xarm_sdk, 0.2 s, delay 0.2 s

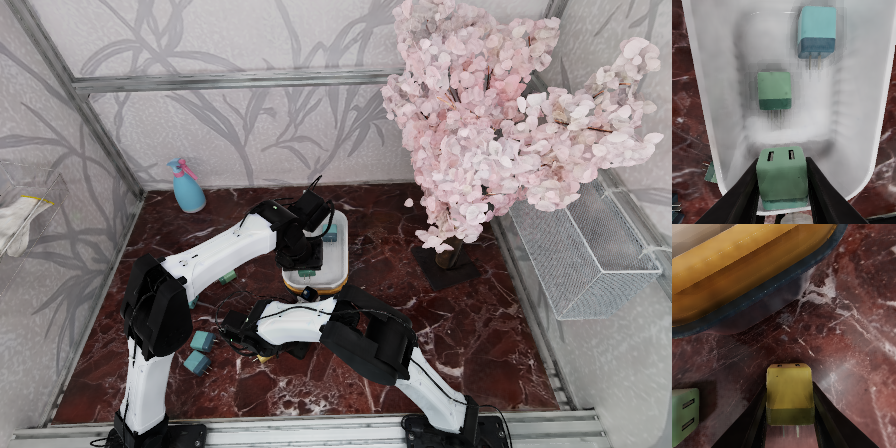R 232 11 21, 45 -30 -84, -54 -84 1, 42. L 359 -2 124, 25 -11 -96, -5 -99 9, 43. Camera -122 -76 873, 63 0 -78, -3 -100 -2
right.set_servo_cartesian([232.1, 10.7, 20.6, 179.5, -32.7, -32.7])
right.set_gripper_position(382)
left.set_servo_cartesian([359.3, -1.9, 124.4, 174.4, -14.7, -1.7])
left.set_gripper_position(391)

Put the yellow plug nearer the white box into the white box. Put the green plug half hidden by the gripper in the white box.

right.set_servo_cartesian([232.1, 10.8, 20.6, 179.5, -32.7, -32.6])
right.set_gripper_position(0)
left.set_servo_cartesian([368.1, -5.7, 86.9, 175.1, -15.5, -0.7])
left.set_gripper_position(0)
